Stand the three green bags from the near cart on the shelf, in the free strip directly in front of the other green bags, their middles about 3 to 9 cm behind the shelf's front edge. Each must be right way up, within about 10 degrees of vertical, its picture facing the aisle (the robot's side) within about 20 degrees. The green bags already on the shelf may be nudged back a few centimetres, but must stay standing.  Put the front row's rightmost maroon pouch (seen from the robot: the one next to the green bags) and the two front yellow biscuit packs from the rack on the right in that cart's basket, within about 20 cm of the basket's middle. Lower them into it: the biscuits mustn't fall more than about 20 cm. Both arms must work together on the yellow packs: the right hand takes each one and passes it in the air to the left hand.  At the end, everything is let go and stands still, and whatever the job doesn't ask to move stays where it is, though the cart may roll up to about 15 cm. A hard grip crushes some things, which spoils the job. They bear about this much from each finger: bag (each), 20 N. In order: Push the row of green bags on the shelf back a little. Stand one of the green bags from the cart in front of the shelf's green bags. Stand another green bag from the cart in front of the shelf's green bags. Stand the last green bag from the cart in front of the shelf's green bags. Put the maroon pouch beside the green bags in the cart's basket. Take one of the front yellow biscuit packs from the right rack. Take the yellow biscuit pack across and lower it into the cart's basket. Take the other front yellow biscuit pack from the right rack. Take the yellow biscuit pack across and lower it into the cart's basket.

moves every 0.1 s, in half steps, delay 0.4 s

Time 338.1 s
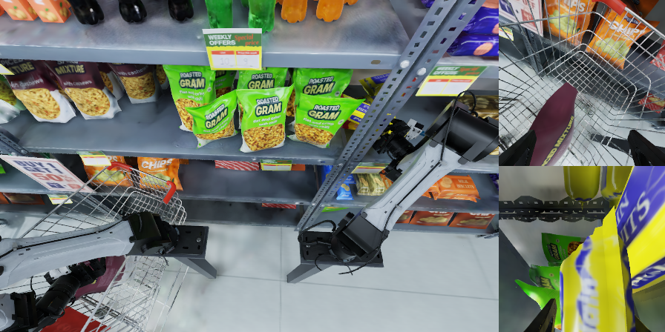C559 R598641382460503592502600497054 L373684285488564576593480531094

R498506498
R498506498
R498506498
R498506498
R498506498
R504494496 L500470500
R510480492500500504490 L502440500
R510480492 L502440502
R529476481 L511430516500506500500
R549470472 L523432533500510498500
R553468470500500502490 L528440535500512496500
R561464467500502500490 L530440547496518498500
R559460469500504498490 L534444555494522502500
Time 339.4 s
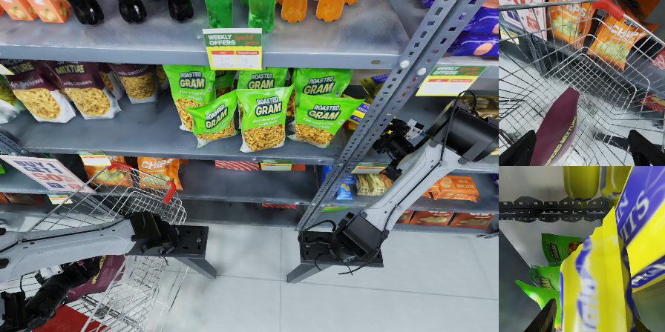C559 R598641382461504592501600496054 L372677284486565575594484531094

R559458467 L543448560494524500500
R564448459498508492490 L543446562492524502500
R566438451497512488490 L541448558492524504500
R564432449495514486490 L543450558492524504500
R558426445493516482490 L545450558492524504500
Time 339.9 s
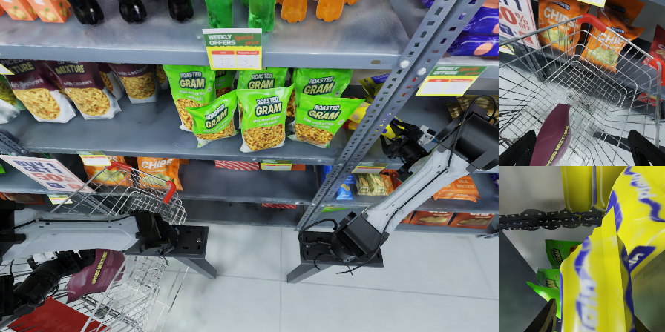C559 R607640376464506593497600492054 L375665291491566575596487523094

R550422444491518478490 L547452558492522504500
R544418446491516476490 L548456554492520502500
R545418440491516474490 L552456554492520504500
R547424436489514472490 L554458554490520504500
R545428434489514474490 L554462552490520502500
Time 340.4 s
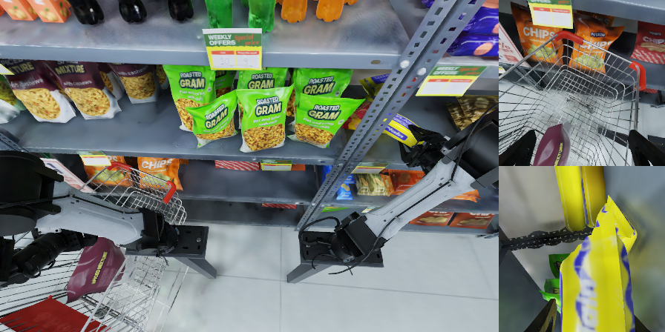C559 R617637367474514596491598483054 L380654302498569572600495508094

R539432430487510473490 L556464550490520502500
R535436426485508473490 L560466547490520502500
R533444426483508473490 L562470545490518504500
R519452423481504475490 L566470543490518506500
R505452426481500475490 L568474541490518506500
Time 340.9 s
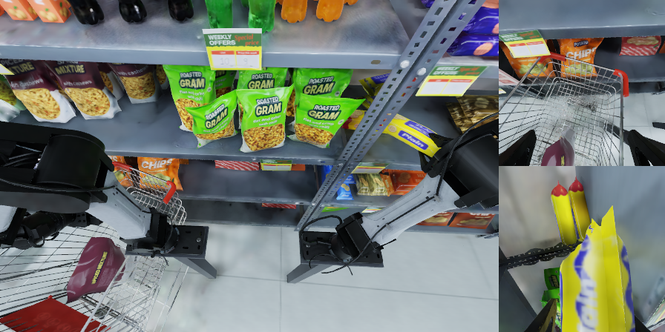C559 R625632352492532594492594467054 L390643316504573568599504489094

R497448430481496475490 L566478537490518504500
R483450435481494477490 L568480533492518506500
R471454437481490479490 L569484531492518508500
R463458442481490483490 L567486527492518510500
R450460452483486489490 L565486523492516510500
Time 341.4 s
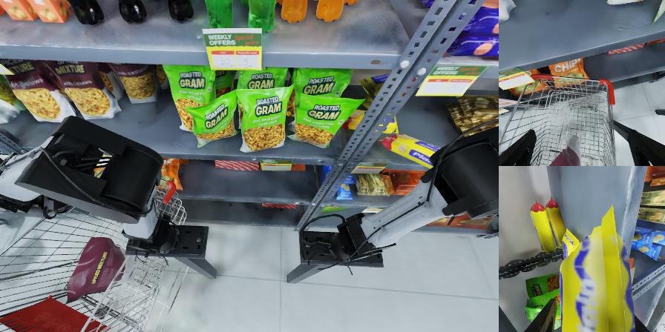C559 R628633335500552585492585448054 L403635326510576564595512471094

R438468459482484493490 L563488519492514510500
R426470467484484497490 L565490519494516510500
R445470480492488496490 L541494512494508508500
R438470493496488500490 L538496508496506508500
R434470501496486502490 L542494508499508512500
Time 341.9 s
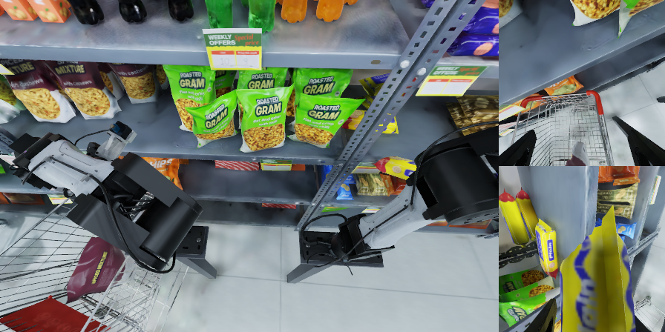C559 R620634322498569573497572431054 L418629334515578560587519454094

R418472506496486504490 L559490511501516514500
R436468511500488504490 L538492510501510512500
R433470517502490506490 L532492509501508512500
R431470525504490508490 L536492508501508512500
R417472530504490510490 L552484508507516516500
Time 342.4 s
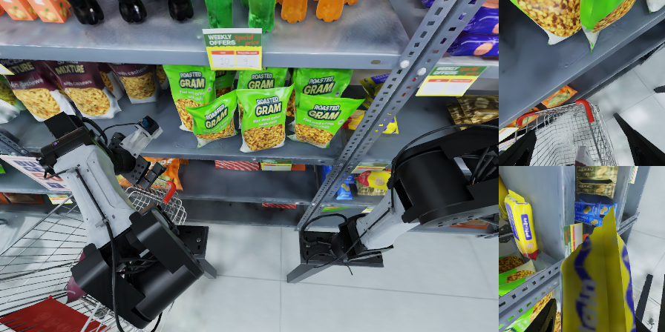C559 R606634317489578562500562422054 L432627336520580557577523441094

R435470527506494510490 L535484510509508514500
R437470529507498512490 L529482511509506514500
R433472531507498512490 L531482513509506514500
R418474536507496514490 L547474512513514515500
R437472531509500514490 L529472519517506511500
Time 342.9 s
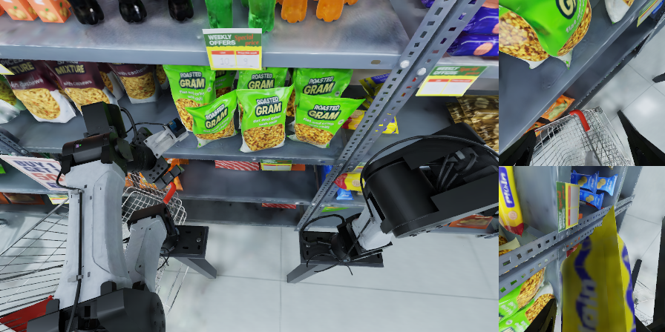C559 R592634318479581555506557418054 L444625335524581554565528429094

R437472531509502516490 L527464523519504511500
R433472533509502518490 L531458525522504509500
R418472540511498518490 L553452522525514511500
R437470535513502515490 L537456526524506507500
R438468537515504519490 L539454526526504505500
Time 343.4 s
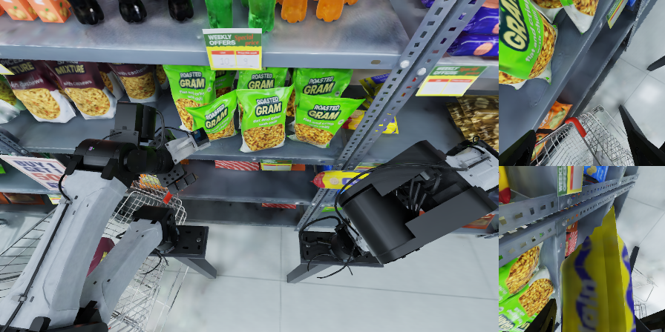C559 R576634322469581549510554416054 L456625331527583548549531419094

R434466541515504521490 L547454526526504505500
R416464548517498525490 L567450521528512503500
R434460545519502523490 L553452528526504499500
R434456545519504527490 L553452526528500497500
R428452547519502529490 L561452519528504497500
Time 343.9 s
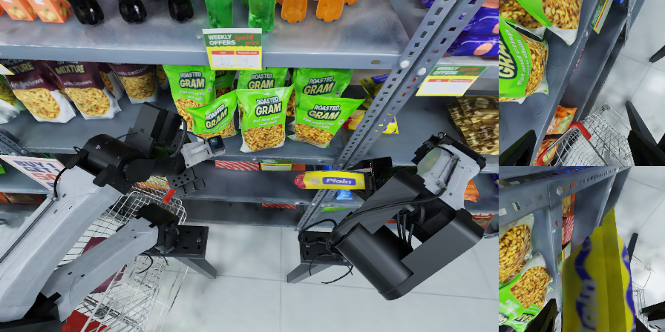C559 R562635324460582542512550414054 L464622328528584547533538414094

R412448548521496531490 L579448511530512497500
R428448545521500531490 L565452519526502493500
R428444543520500533490 L565454515526500491500
R422440546520498535490 L570456507528502491500
R410436544522492535490 L582456496528508491500
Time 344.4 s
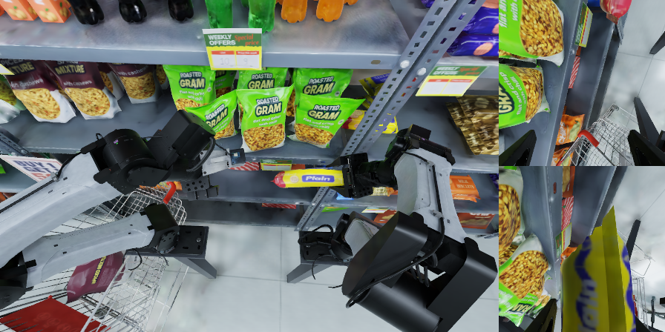C559 R548635326451579537514549414054 L475620324530583547514545412094

R422436542522496535490 L570458503524502489500
R432434539521498533490 L549458516519494485500
R438434539521498531490 L533460523517488481500
R439434535523496531490 L527460523515490479500
R445436532523496529490 L527462521513492479500
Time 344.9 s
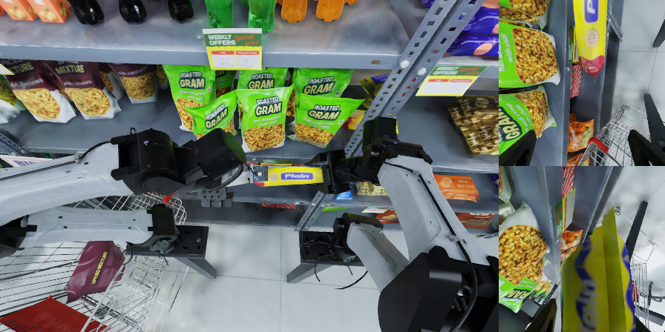C559 R534633327441574532514549414054 L486619319531582549499552414094

R453436532523496527490 L527464519511492481500
R455434532523494525490 L527464519511494481500
R459434532525494525490 L525468517509494484500
R461436532525494523490 L519478511507496488500
R463438530525494523490 L510490506504498492500
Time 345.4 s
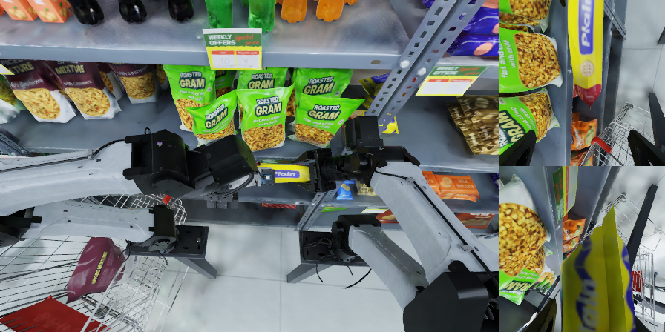C559 R525632328435570530511548413054 L487619320529581552499554416094

R461436530525494523490 L506496502
R467438529525494521490
R473438529525496521490
R479440529525496519490 L498502498
R479440529525496519490 L498504498
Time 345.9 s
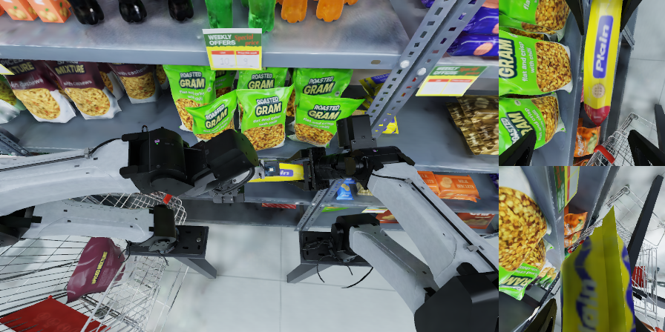C559 R521631328432567529511549413054 L491614322533575556506558419094

R479442527525494517490 L498504498
R479442527525494517490 L498504498
R481444525525494517490 L498504498
R483448521523494515490 L498504498
R487458517517494511490 L498504498
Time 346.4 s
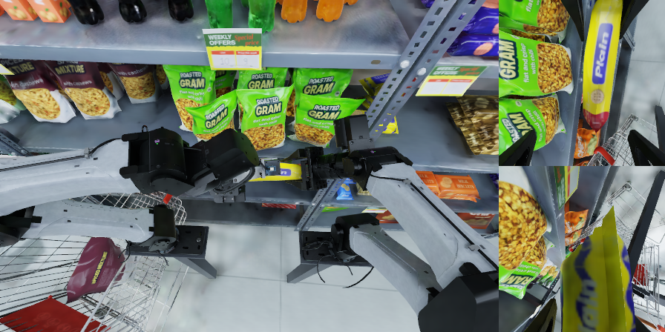C559 R520631328431566530509549413054 L491614322534575557507558419094

R491470512510496508490 L498504498
R496482510506498504490 L498504498
R498494506 L498504498
L498504498
R502504500 L498504498
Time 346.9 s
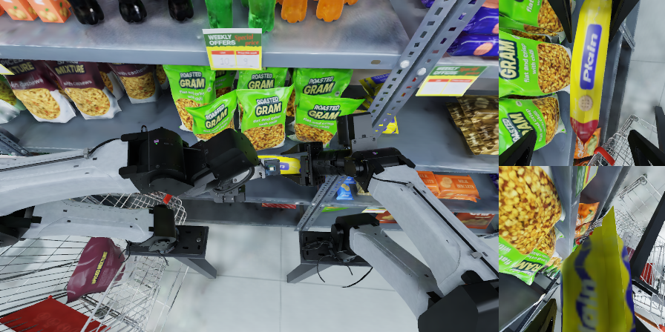C559 R518626330427559533508556417054 L491614322534575557507558419094

R504502500 L498504498
L498504498
L498504500
hold
R502504498
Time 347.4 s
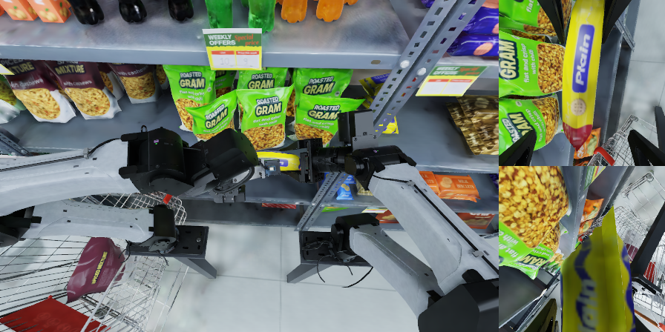C559 R517623332425557534508559419054 L491614322534575556507558419094

R502504498
R502504498
R502504498
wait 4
L511520518500502504500
L521538533
L528542539500504504500
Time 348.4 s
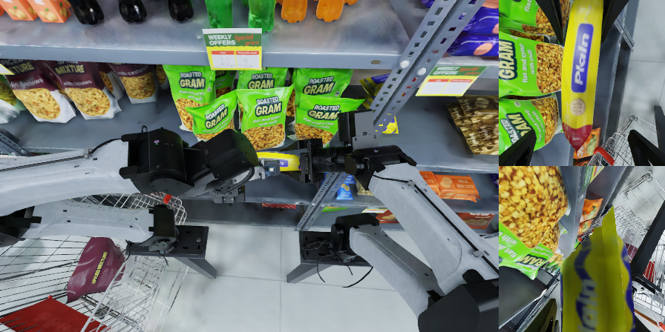C559 R517623331425557533508558419054 L491614322534575556506558419094

L538534536502506498500
L541524530504508494500
L539516528504506490500
L533504521504504490500
L529504519504502492500
L527504517504502492500
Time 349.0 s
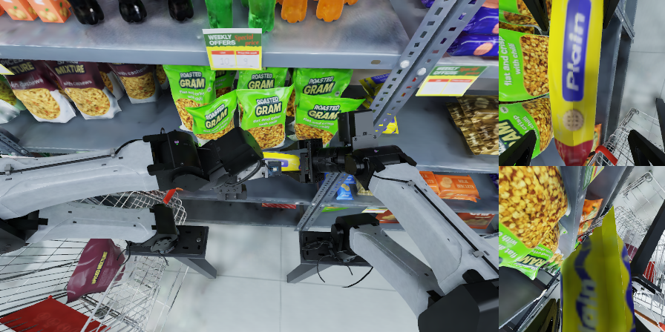C559 R517624331425557534508558419054 L492623327529579555502557418094

L523508519502500494500
L521508517502500494500
L521506517502500494500
L521508515502502494500
L519506515502500494500
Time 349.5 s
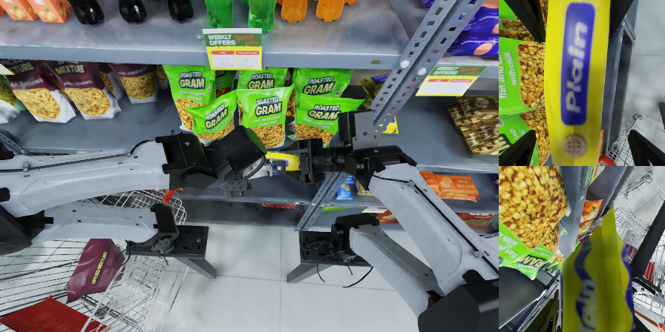C559 R517624331425557534508558419054 L495626330531578555501557418094

L517502511502500494493
L514498509502500494493
L512496507502500494486
L510496508502500494486
L510498506502500494486
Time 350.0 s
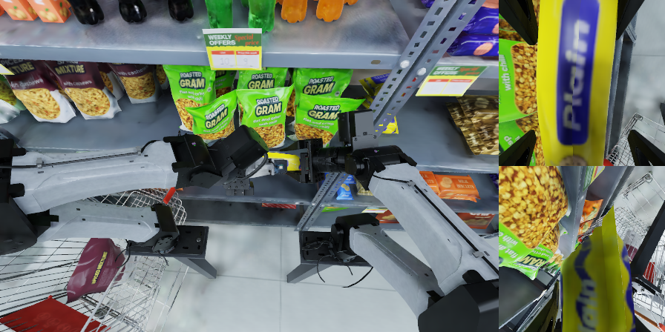C559 R517624331425557534508558419054 L496629332531578555501557418092

L510496508502500496486
L508496506502500496486
L506496504502500498486
L504496502502500498486
L502498500500500498486
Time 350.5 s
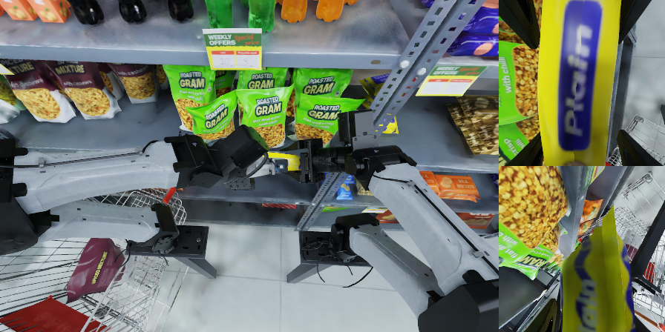C559 R517624331425557534508558419054 L497629332532577555502558418069

L502498500500500500486
L502498500500500500493
L502498500500500500493
L502498500500500500493
hold
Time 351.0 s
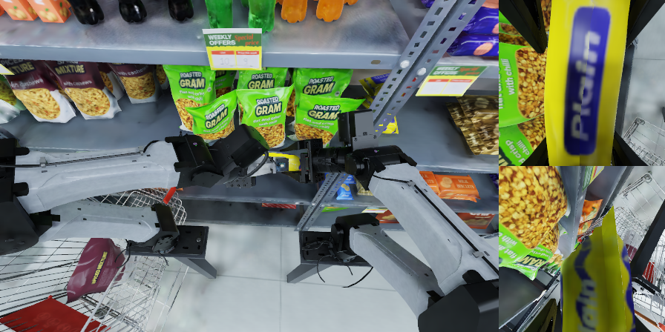C559 R517624331425557534508558419054 L498629333533576555502558419054

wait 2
R500500502500500500540
R498500500500500500540
R500502500498500500527 L502496502
R502510496494502498500 L506486506504498494490
R504512494492502498500 L508484506506498492490
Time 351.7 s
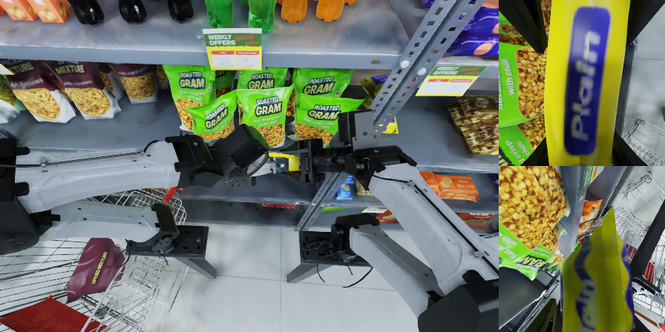C559 R517623332425557534508558419061 L498629333533577555502558419054

R504510494494502496500 L508484506504498492490
R504510494494502496500 L506484508504498492490
R502510494494502498500 L506484506504498492490
R504508496 L508486506504498492490
R528492489 L490486500504500494490
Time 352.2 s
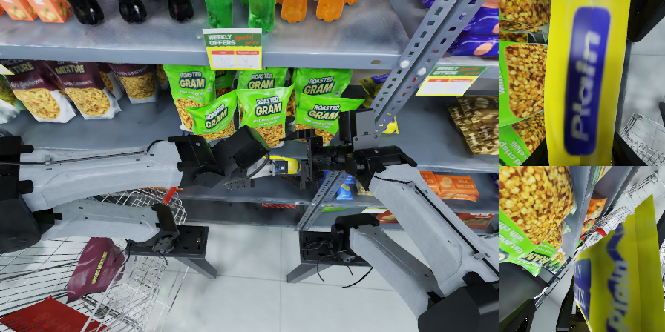C559 R516622332424555535508561421094 L497630332531579554500556417054

R549474478 L472488499
R547468478 L466494496
R549478476510490494500 L439510489498494506490
R553498478513484487500 L419526478495490514490
R565506483515484483500 L403532474493486516490
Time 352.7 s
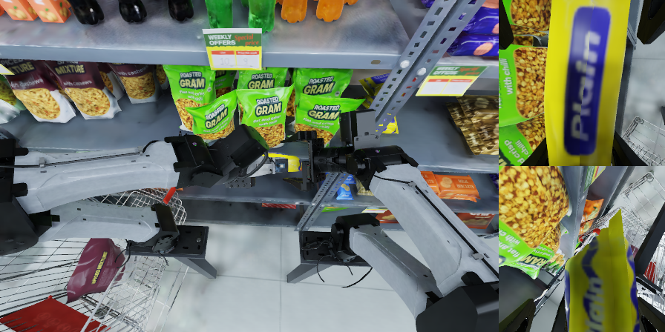C559 R519623332426557536506558419094 L497628333534576555503558419054

R568512489519482481500 L399528478491478518490
R566516489525478479500 L401526482489470521490
R566518491529478479500 L401528484489466523490
R544510492525478483500 L419526486489472521490
R546504498527476483500 L421514489489470521490
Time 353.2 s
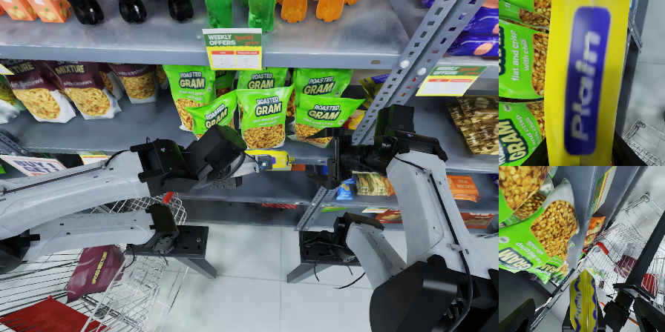C559 R535620332433561543506561421094 L488624331535573559510560421054

R554504502527478483500 L420506492489468521490
R572506507529482481500 L416496492487466521490
R552506502525482483500 L430492493491472518490
R550506502525480483500 L429490489489472519490
R556506501525480481500 L427490487487472521490
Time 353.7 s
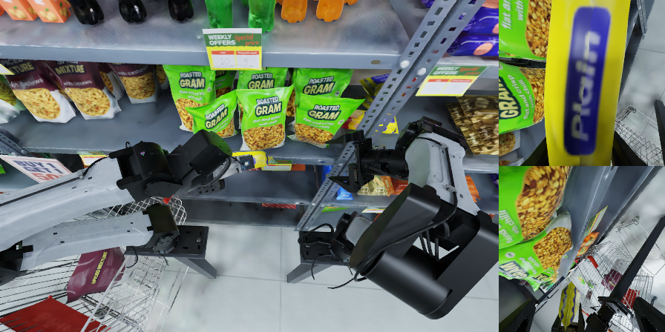C559 R549624333439564546517568428094 L475626329521577560519557420054

R572510507525482481500 L417486486485468523490
R554508504519484485500 L429490485489474521490
R552510502521482485500 L429492481489474521490
R560510503521480483500 L425492479487472523490
R574514505523482483500 L415486480487468525490
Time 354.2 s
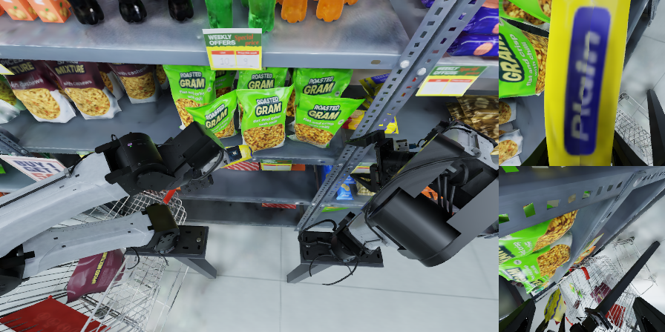C559 R564627335443564552528575439094 L465622328508581558531554421054

R554510504519484487500 L427488481489474523490
R550510504521482487500 L427492479489474525490
R554512510523482487500 L425494475489472525490
R571514513525482485500 L417490476489466525490
R552510510522486489500 L429492477491472522490
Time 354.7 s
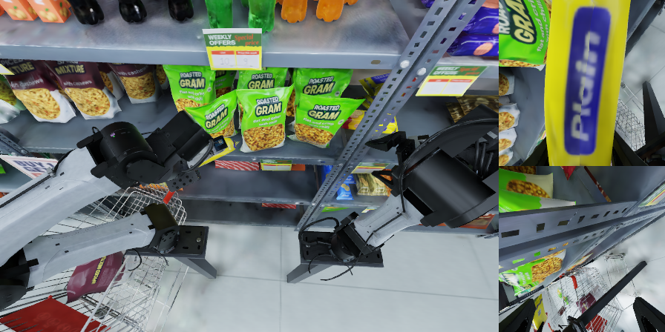C559 R580629337447563557539578451094 L456619327495583555542552425054

R549508518524486489500 L431494477493472524490
R553508526526484489500 L431496475493472524490
R568512533530484489500 L425492475493468524490
R551510528526488493500 L431492477495472522490
R544506534526490493500 L435494479495474522490
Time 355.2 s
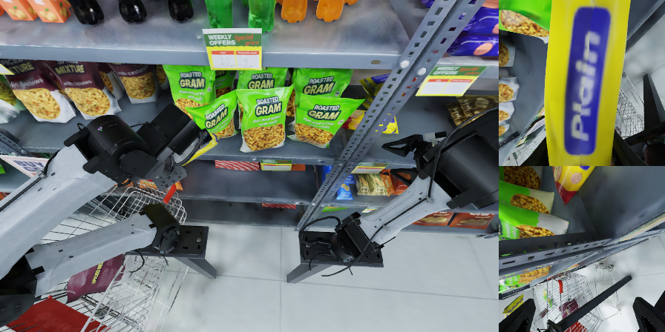C559 R593633339448562559551578463094 L446617326482584551552552432054

R544504544528488493500 L437496479497472522490
R559508557532488491500 L433498479497468524490
R542510546528490495500 L443500479495474522490
R532510553528490495500 L445506480495472522490
R531508561528488495500 L445510482495470522490
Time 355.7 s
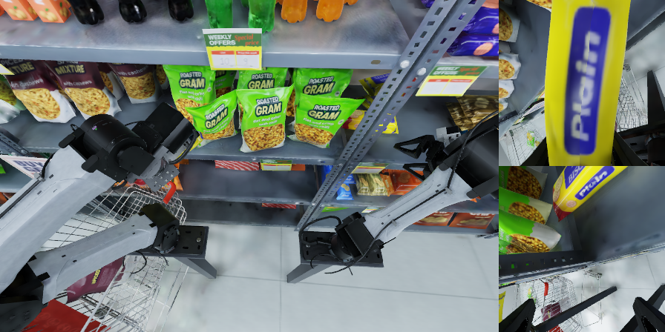C559 R606636344450560562561576477094 L439616324471583548561554442054

R541510576532486493500 L441516485495466524490
R529508561528490497500 L449516484493474522490
R521510563528490497500 L454520492495474522490
R519508569528488497500 L458524498499472520490
R528512585532486493500 L456530502501468520490
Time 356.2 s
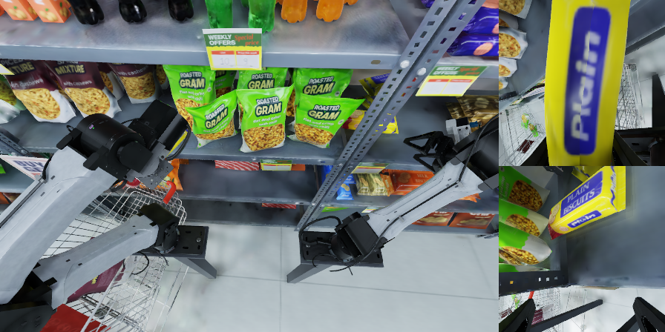C559 R618639353451556567569571491094 L433616324461580545569558457054

R517512567526488497500 L462524500497474518490
R509514566526488499500 L462526504501472516490
R509514570530488497500 L460530508503470516490
R512516584534484494500 L458538510505466516490
R500522590534482496500 L458544510505466516490
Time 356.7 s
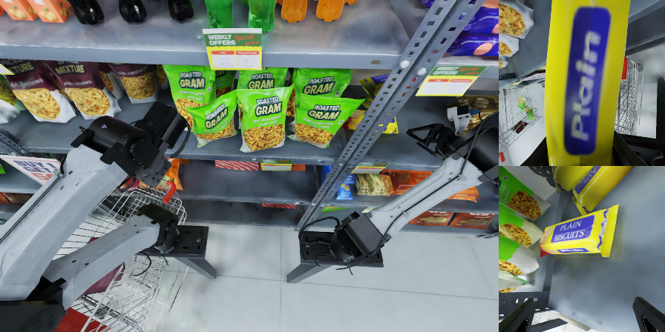C559 R626642367450551570576565507094 L428619326452578540574561471054

R490526593536480496500 L458546512509464514490
R482524587534480498500 L458544510509464514490
R483516557526486503500 L452552508513460511490
R485506529518492507500 L446560508514456509490
R488500509510498510500 L440568499516452507490
